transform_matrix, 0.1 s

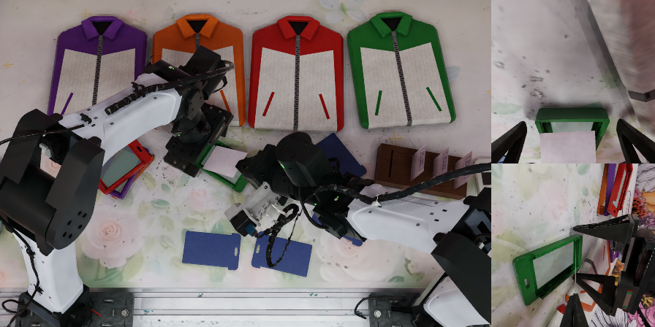R 254 15 65, 40 70 -59, 30 51 81, 0. L 295 82 19, -10 -18 -98, 86 -51 0, 89. Camera 1 -2 872, 30 1 -95, 0 -100 -1
right matrix: -0.867 0.300 0.399 0.254 0.499 0.508 0.702 0.015 0.008 0.808 -0.589 0.065; gripper: 0.000
left matrix: 0.496 0.862 -0.103 0.295 0.843 -0.507 -0.180 0.082 -0.207 0.002 -0.978 0.019; gripper: 0.089

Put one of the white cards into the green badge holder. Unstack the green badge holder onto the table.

right matrix: -0.861 0.302 0.409 0.254 0.508 0.503 0.699 0.015 0.005 0.810 -0.586 0.068
left matrix: 0.497 0.861 -0.104 0.298 0.842 -0.508 -0.180 0.085 -0.207 0.002 -0.978 0.023; gripper: 0.090
